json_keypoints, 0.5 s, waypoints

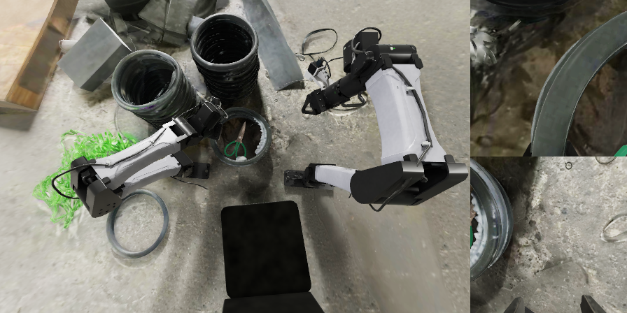R 231 -198 190, 9 29 -95, 50 -84 -21, 47. L 189 148 70, 50 -14 -86, -24 -97 1, 21. Camera -72 14 717, 20 6 -98, 9 -100 -4
{"right": {"points": [220.1, -233.4, 304.0, 214.8, -170.0, 196.8, 248.1, -226.4, 182.8]}, "left": {"points": [129.4, 163.9, 172.8, 183.8, 128.0, 70.1, 193.7, 167.3, 69.6]}}

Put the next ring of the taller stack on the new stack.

{"right": {"points": [219.0, -232.1, 303.7, 214.7, -169.0, 196.2, 248.0, -226.5, 182.5]}, "left": {"points": [129.9, 165.2, 166.5, 191.4, 140.8, 65.9, 196.3, 160.2, 66.1]}}
